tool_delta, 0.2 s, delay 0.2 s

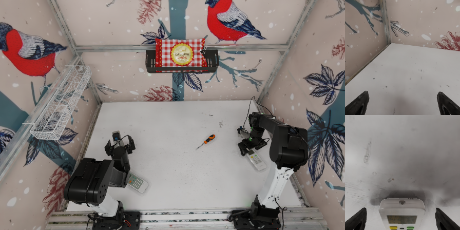R 439 864 458, 7 98 -16, 92 0 38, 93. L -281 770 476, -34 18 92, 94 4 33, 93. Camera 884, 0 77 64, 100 0 0

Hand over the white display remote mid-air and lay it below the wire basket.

R500500500500500500459 L500500500
